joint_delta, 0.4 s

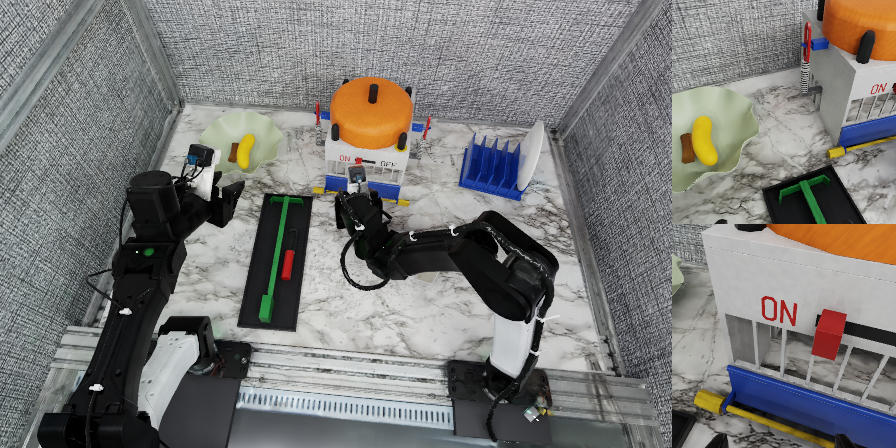R joints 53 111 53 36 37 12, 378 21 125, 93 22 -30, 24 -97 3, 49. L joints 6 41 34 -15 23 9, 287 264 250, 88 -32 -34, -35 -94 0, 49. Camera -161 22 871, 51 3 -86, 9 -100 1

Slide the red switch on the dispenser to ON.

R451363398503497487501 L500500500500500500501
